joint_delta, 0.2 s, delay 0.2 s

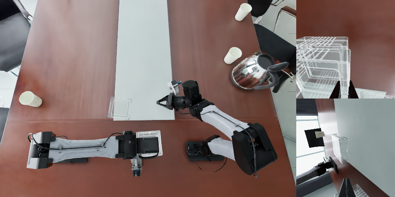R joints 25 79 30 4 -47 55, 228 -108 94, 13 87 -48, -9 -47 -88, 1. L joints -88 103 82 -63 -1 89, 15 -4 96, 2 -10 -100, -4 99 -10, 12. Camera 4 -40 874, 30 -2 -95, -1 -100 1

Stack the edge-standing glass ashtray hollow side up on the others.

R500500500500500500501 L499503487511497499488
